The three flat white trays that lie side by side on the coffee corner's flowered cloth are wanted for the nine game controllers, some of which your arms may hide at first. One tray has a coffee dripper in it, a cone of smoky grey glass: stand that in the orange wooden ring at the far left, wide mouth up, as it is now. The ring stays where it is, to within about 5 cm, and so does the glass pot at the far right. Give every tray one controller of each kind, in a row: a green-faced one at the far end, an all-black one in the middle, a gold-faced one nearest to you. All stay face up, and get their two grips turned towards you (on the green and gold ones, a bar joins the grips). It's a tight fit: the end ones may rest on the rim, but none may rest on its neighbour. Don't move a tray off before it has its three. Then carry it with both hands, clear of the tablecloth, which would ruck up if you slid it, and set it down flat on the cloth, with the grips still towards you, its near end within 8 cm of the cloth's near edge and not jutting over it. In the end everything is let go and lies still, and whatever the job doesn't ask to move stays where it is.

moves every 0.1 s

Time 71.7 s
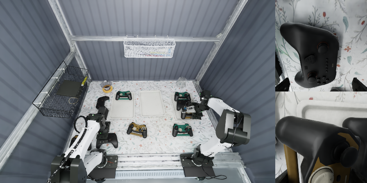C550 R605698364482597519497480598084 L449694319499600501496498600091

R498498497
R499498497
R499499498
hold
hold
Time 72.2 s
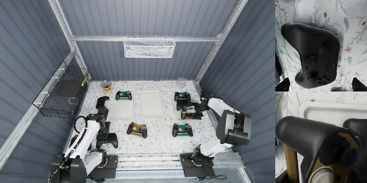C550 R605697363482596519497480598084 L449694319499600501496499600091

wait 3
R501508502502500500490 L501510504502499500500
R501516504503499499490 L501521508504498500500
R501522506503499499490 L501530508504498500500
R502522511503499499490 L501531509504499500500
R503520513 L501526508503500500500
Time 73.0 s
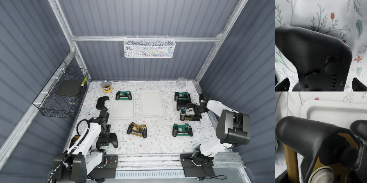C550 R604702363482596520497479598084 L448704317499600500493500600091

R502520512501500500490 L501520507502500500500
R502516510 L501511507
R501511510499500500490 L501505506501500500500
R501507508 L501501505
R501505508 L501501503
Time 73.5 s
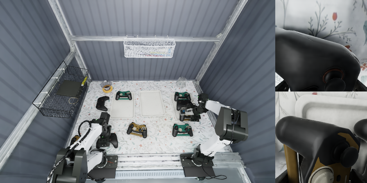C550 R604706364481596519497480598084 L448708317499600500493500600091

R502503509 L501500504
R502503508 L501500504
R502503508 L501500503
R501503509 L501500503
R502503508501500499514 L501500503501501500460
R502503505501500499511 L500500503501501500460
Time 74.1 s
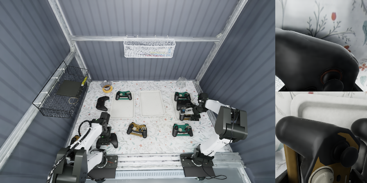C550 R605706365481596519497480598089 L448708318498600501493499600074

R502503503501500499510 L500499502501500500460
L500499502501500500460
R501494492497500500500 L500489499499501500460
R501487486495500500500 L500479496497500500490
R503474483496500501500 L504468515499501500490
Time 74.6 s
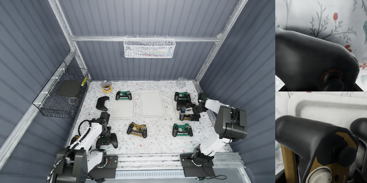C550 R605706365481597518497481598094 L448706318498600499493501600075

R505462482 L509460534502501500490
R502463477501500501500 L512469545503501500490
R495470472503499502500 L512482545503500500490
R488482466502498504500 L511492541
R488493468499498505500 L507495530
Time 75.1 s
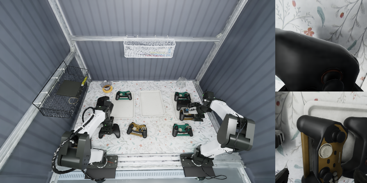C550 R605694360481595523497476597094 L453699333498600499494500600075

R486497465499498506500 L509493536503500499490
R484497462500498506500 L510492540503500499490
R482496459500497507500 L512493542
R481494458501497507500 L513493545502501499490
R481495457500497508500 L513493544
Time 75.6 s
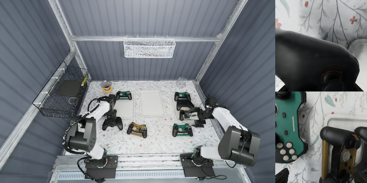C550 R601693348476594525496473596094 L456699348498600500495500600075

R481497456499498508500 L512493541
R480497456499498508500 L513493540500501500490
R479497456500497508500 L513493539
R479498457500497508500 L513493538
R481499463500497507500 L512493537499500500490
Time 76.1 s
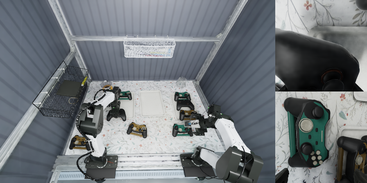C550 R596690335470591529496468595094 L461699366498600501496499600075

R483500469500498507500 L512492536
R485501474499498506500 L511492534497501500490
R489502481499498505500 L511493534
R491503487498498504500 L510493530
R493504490498499504500 L510493526
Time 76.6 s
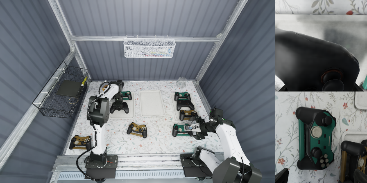C550 R594688330467589531495465594094 L465699383498600500496500600075

R494505491498499504500 L509493519
R494505491498500504500 L507492513498501500490
R494505491497500503500 L506492510499501500490
R493504491497500503500 L505492509
R494504491497500503500 L505493509500501499490
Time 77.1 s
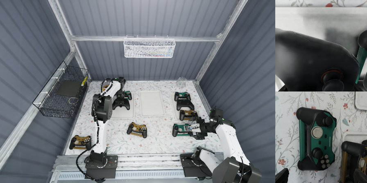C550 R594689330466589531496466594094 L467699390498600500497500600075

R495503492498500503500 L505493508
R496502495 L505493507501501499490
R498500497 L505493507
R499500499 L505493507
L505493507
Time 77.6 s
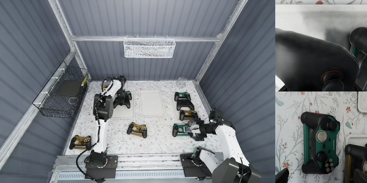C550 R592690328464589530496467594094 L468699394498600501497499600075

L504493503
L504493500
L503493498
L503493499
L503493500
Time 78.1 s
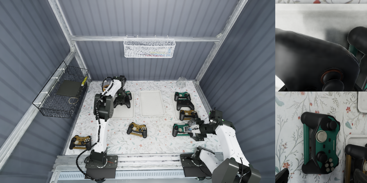C550 R592690328464589530496467594094 L468699394498600501497499600075

L503493500
L503494500
L503496500
L502498499
hold
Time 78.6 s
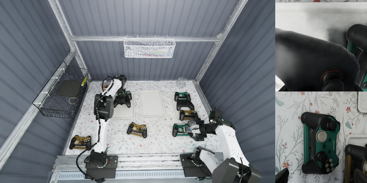C550 R592690328464589530496467594094 L469698394498600501498499600075

hold
hold
R498508510503500499500 L501510502502499499490
R496516519506500498500 L501520504504499499490
R492525523506500498500 L500527503502499500490
R490529525506502498500 L500525503
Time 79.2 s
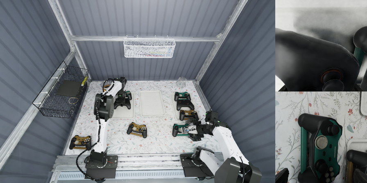C550 R589695330463588531494464593094 L469703394498600501498499600075

R491529524504503498500 L501517507502500500490
R492529522503504498500 L501519505
R496522519502505498500 L500517503498499500490
R498518515501505498500 L500513503
R501508512502505498500 L501508503
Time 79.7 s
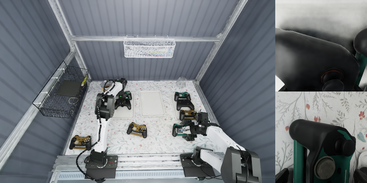C550 R584706333462588529494467594094 L469708396499600501498499600075

R502506506500504498500 L500502504
R503502505500503498500 L500502502
R503501505500502498500 L500503502
R503501505 L499503501
R503501505 L499502501
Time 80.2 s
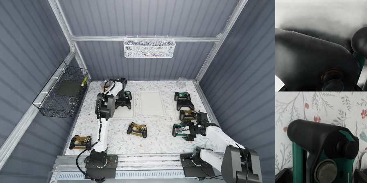C550 R584708333462588528496468595094 L469707396499600501498499600075

R503500505 L499502501501499500514
R502499505 L500503501501500500514
R502499504501501498460 L500503501501500500513
R501499504501501499460 L499503500
R501499502501500499460 L498492495498500501500
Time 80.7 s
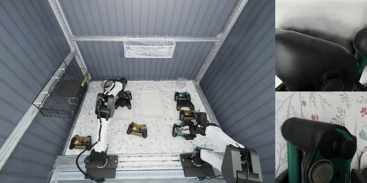C550 R585708334464589529497467595084 L469707396499600501498499600087

R501499502501500499460 L497481489496500501500
R501492497498500500460 L496467493498503502500
R500485493496500500490 L493455497501506502500
R499482492496500500490 L493457499503507502500
R495471500 L488467497504512503500
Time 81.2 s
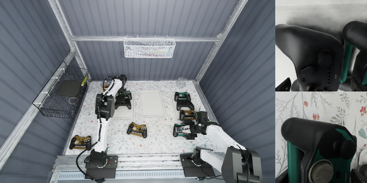C550 R585705333466590527497470595084 L469700397499600502501498600087

R492464508501499501490 L484473496505516505500
R491461512 L481475498507517506500
R488465520503500502490 L479478499507517507500
R485471525503501503490 L479482500507518507500
R481475530503501503490 L479485500507518508500
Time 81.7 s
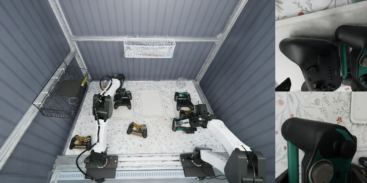C550 R581693340465589528494468595084 L465696396496600506519494598087

R486480525503501502490 L482486500506515507500
R484483531504502502490 L482485501506515507500
R481487537504502502490 L480484501507517508500
R477488543505501503490 L478484498506518508500
R475488548505501503490 L476483498507519509500
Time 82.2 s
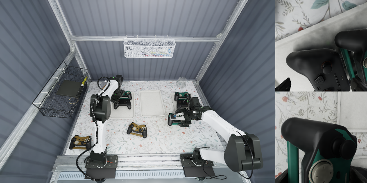C550 R574691350466590526494470595084 L461696394493599510537494593087

R474487549506502503490 L476483500507520510500
R475487546505501503490 L477484500507519510500
R475488545505501503490 L478484501506520510500
R475489545504501503490 L477484500506520511500
R476490542504501503490 L477484501506519511500
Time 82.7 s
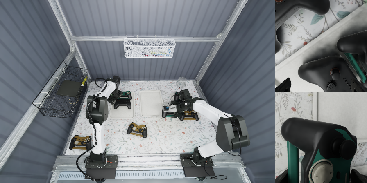C550 R565691366466591525494471595084 L455695393488598515557495582087

R475490542504501503490 L477484500506520511500
R474489542504501503490 L476483501506520511500
R475489541504500503490 L477484501506519511500
R475489541503500502490 L477483501506519512500
R475490541502500502490 L477484501505520512500
